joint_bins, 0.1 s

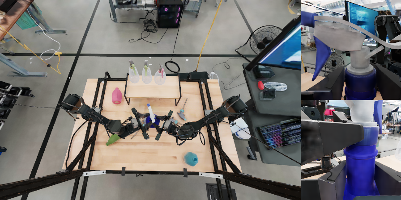R joints 28 100 54 46 56 -2, -69 0 264, 49 87 0, 87 -49 5, 29. L joints -24 99 53 61 -52 12, -70 2 306, 45 -88 15, -89 -46 0, 33. Camera -253 8 928, 42 1 -91, 1 -100 0

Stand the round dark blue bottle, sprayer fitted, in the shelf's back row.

125 123 122 129 116 128 0 131 123 123 125 141 124 0
